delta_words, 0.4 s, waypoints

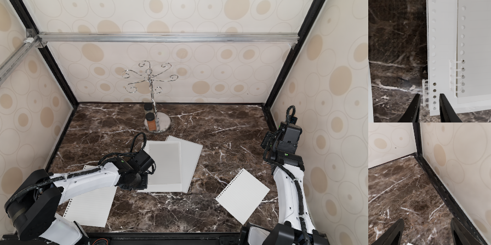R 381 662 461, 38 59 71, 88 1 -48, 65. L -183 843 357, 1 97 26, 100 -1 2, 28. Camera 886, 1 77 64, 100 -1 0

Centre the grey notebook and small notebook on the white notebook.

R left 1 tipaway 0 open 1 L left 4 down 8 near 4 tipnear 1 tipleft 1
